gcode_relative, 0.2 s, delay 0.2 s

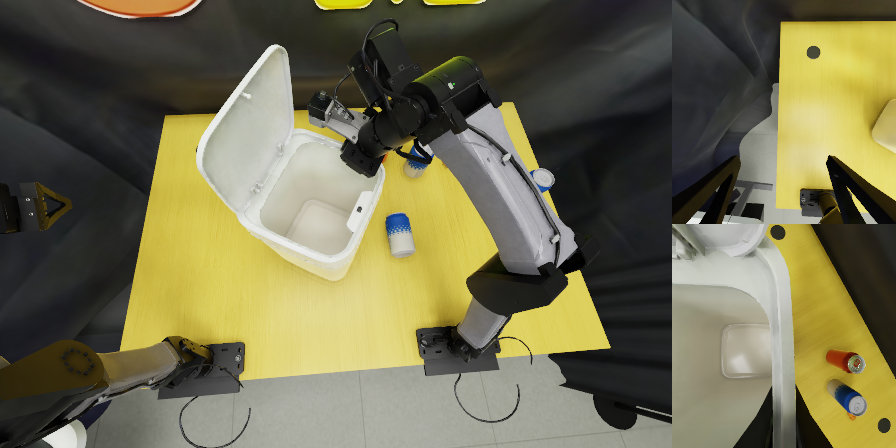R 362 -51 280, 31 34 -89, 86 -50 11, 13. L 272 474 311, 48 2 -87, 2 -100 -2, 92. Camera 58 7 717, 35 -5 -94, -7 -100 3

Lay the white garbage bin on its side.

T1 G91 G1 X-5.2 Y5.1 Z18.4 A-0.4 B-4.6 C3.6 S0.0
